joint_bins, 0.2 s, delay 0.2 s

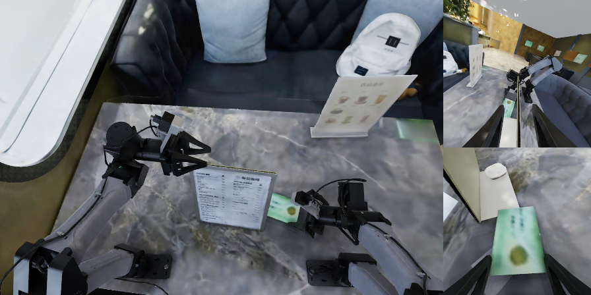R joints -1 62 17 -26 -45 -60, 176 -187 32, 23 71 -66, 93 -36 -7, 83. L joints -14 75 47 35 83 -26, 245 81 315, -12 -99 0, -94 11 33, 46. Camera 5 -5 847, 44 7 -89, 3 -100 -6

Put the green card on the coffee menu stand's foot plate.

134 136 131 128 128 126 201 128 128 128 128 128 128 126
